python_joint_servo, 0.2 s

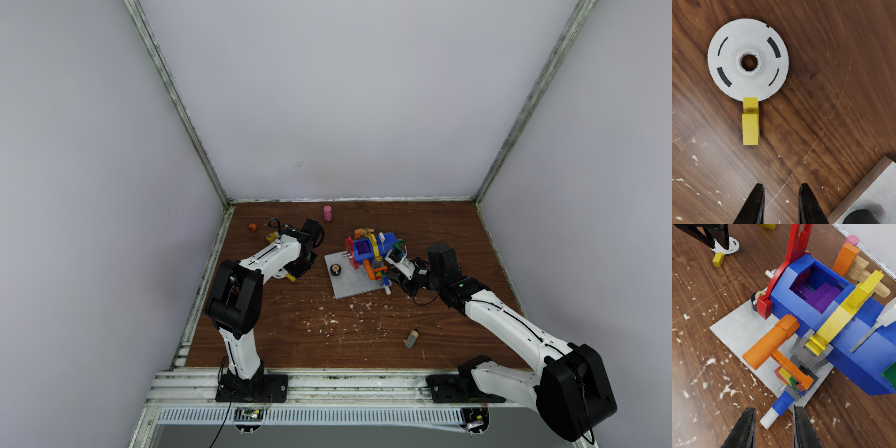R joints 22 67 41 -14 -22 -26, 288 -114 162, 50 62 -60, 82 -55 11, 26. L joints -23 106 78 -53 -14 -76, 359 194 74, 23 16 -96, 79 -61 9, 25. Camera -130 49 910, 64 2 -77, 0 -100 -2
right.servo_j([0.393, 1.170, 0.721, -0.243, -0.383, -0.452])
right.gripper.move(0.026)
left.servo_j([-0.404, 1.855, 1.354, -0.921, -0.236, -1.331])
left.gripper.move(0.025)

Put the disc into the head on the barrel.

left.servo_j([-0.379, 1.854, 1.334, -0.983, -0.250, -1.315])
left.gripper.move(0.024)
